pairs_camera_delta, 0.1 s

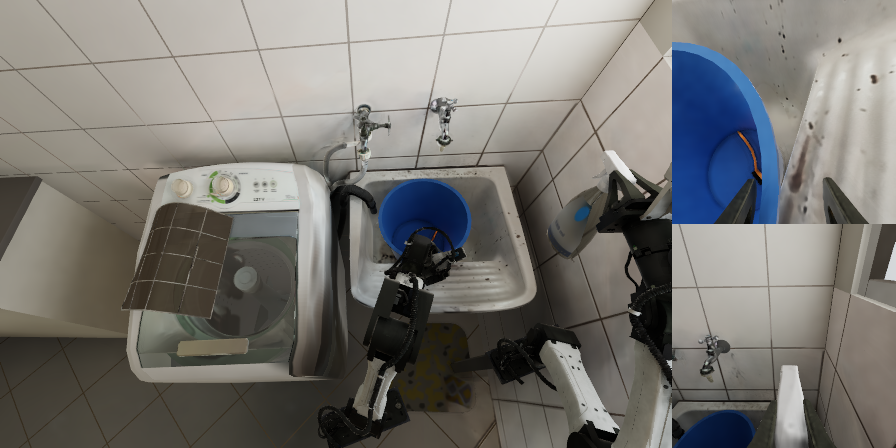R 484 -79 535, 2 -89 45, 100 -2 -9, 18. L 328 114 968, 75 -9 66, 34 91 -26, 46. Camera 1217, -10 -45 -89

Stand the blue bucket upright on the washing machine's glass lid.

R: position x=+0 y=+0 z=+0 rotation rx=+0.1 ry=+0.0 rz=-0.1 grip=-17 | L: position x=+12 y=-21 z=+9 rotation rx=+1.5 ry=-0.9 rz=-2.4 grip=-1
